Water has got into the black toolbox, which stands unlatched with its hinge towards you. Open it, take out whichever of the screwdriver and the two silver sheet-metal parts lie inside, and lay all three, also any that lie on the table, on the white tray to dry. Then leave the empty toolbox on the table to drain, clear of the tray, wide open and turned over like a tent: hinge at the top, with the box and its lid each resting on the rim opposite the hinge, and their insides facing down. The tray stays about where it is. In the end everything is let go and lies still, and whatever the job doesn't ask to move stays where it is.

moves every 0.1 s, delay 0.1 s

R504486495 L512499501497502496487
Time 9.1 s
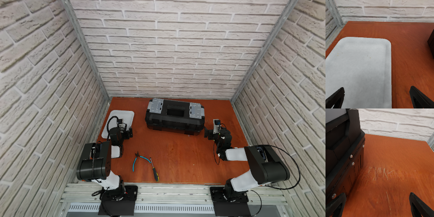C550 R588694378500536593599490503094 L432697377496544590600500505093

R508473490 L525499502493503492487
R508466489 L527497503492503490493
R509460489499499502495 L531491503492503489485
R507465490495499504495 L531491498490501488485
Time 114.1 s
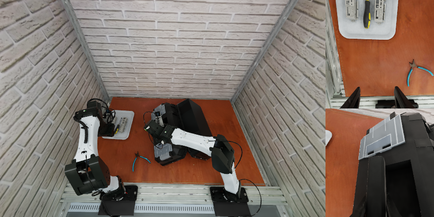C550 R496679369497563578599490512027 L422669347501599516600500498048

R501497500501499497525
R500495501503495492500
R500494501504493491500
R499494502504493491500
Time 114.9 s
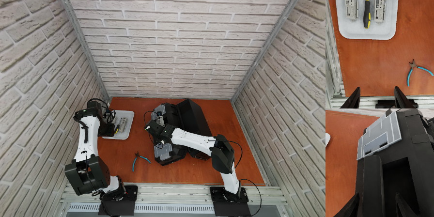C550 R497680369498564577600494508054 L422669347501599516600500498048

R486446448502497489500
R498442448502498482500
R513453451502500474500
R522488468499501471500
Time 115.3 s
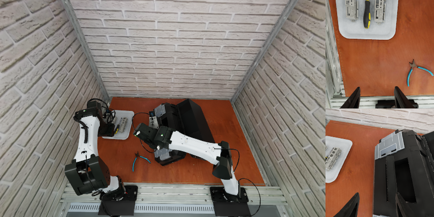C550 R488659355493559580599495513054 L422669347501599516600500498048

R524513483498501473500
R522525494497501477500
R515520500498500483500
R509517501498500487500
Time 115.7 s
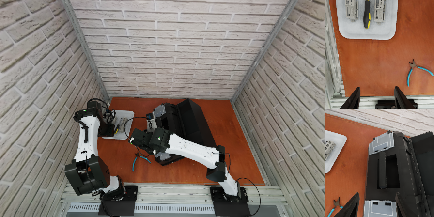C550 R491651346502559581597480512054 L422669347501599516600500498048

R505516502499499489500
R503514502499499491500
R501508501499499495500
R501502501
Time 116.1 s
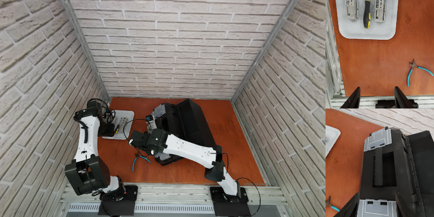C550 R493655346507560580595472512054 L422669347501599516600500498048

hold
hold
hold
hold
